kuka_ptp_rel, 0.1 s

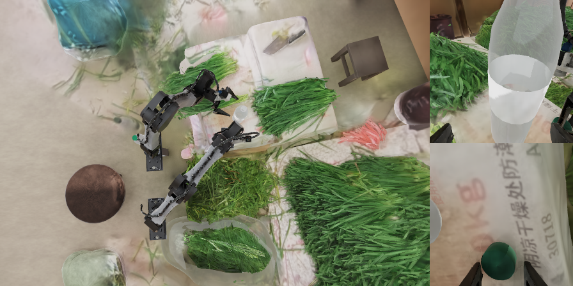R joints 45 147 131 -55 0 51, 407 227 298, 23 22 -95, -8 -96 -25, 41. L joints 44 118 61 22 71 31, 421 362 383, 85 -50 -18, -50 -87 5, 91. Camera 305 109 1439, 2 7 -100, 100 -7 1

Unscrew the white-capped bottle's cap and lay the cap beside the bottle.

R: PTP_REL {A1 -0.01, A2 -1.55, A3 -1.55, A4 0.26, A5 -0.08, A6 0.03}
R: GRIP(42.0)
L: PTP_REL {A1 0.60, A2 -0.34, A3 -0.19, A4 -0.50, A5 0.33, A6 0.43}
L: GRIP(92.1)
